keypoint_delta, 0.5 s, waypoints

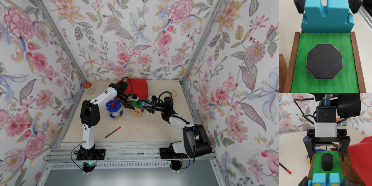R 39 672 426, -95 10 31, 31 0 95, 46. L -37 731 454, 74 63 -25, -31 0 -95, 66. Camera 881, 0 78 63, 100 0 0

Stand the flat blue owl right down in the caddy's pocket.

R499507498501505505499505497 L500499500504501511497500490
